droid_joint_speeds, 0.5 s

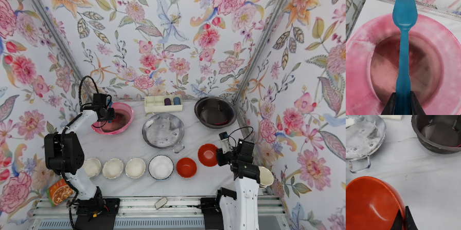R joints -18 39 38 -49 -25 -24, 218 -297 172, 69 23 -69, 29 -96 -3, 6. L joints 1 105 84 -34 -7 -11, 475 334 144, 56 14 -81, 25 -97 0, 19. Camera -125 -64 872, 64 0 -77, -1 -100 0

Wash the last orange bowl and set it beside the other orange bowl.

[-0.41, 0.35, -0.15, -0.02, -0.07, -0.24, 1.00, 0.00, 0.00, 0.00, 0.00, 0.00, 0.01, 1.00]
